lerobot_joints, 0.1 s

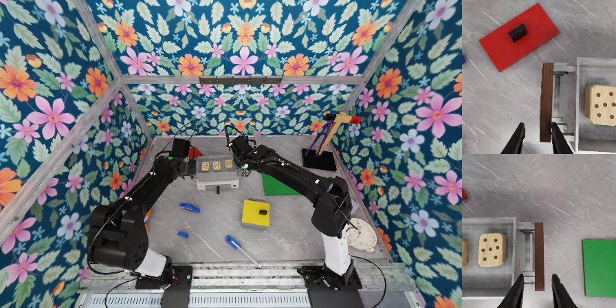R joints 44 119 109 -50 22 36, 416 4 170, 58 3 -82, 5 -100 -1, 28. L joints -9 91 69 -36 -7 -12, 400 263 151, 53 5 -85, 9 -100 -1, 30. Camera -44 63 804, 63 0 -77, 0 -100 0
{"right_j1.pos": 44.0, "right_j2.pos": 118.8, "right_j3.pos": 109.0, "right_j4.pos": -50.0, "right_j5.pos": 22.4, "right_j6.pos": 35.5, "right_grip.pos": 30, "left_j1.pos": -9.4, "left_j2.pos": 90.6, "left_j3.pos": 68.9, "left_j4.pos": -36.3, "left_j5.pos": -7.0, "left_j6.pos": -12.3, "left_grip.pos": 32}

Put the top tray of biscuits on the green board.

{"right_j1.pos": 44.3, "right_j2.pos": 119.4, "right_j3.pos": 109.5, "right_j4.pos": -50.8, "right_j5.pos": 22.5, "right_j6.pos": 35.8, "right_grip.pos": 30, "left_j1.pos": -10.0, "left_j2.pos": 88.7, "left_j3.pos": 69.3, "left_j4.pos": -35.5, "left_j5.pos": -6.9, "left_j6.pos": -11.2, "left_grip.pos": 31}
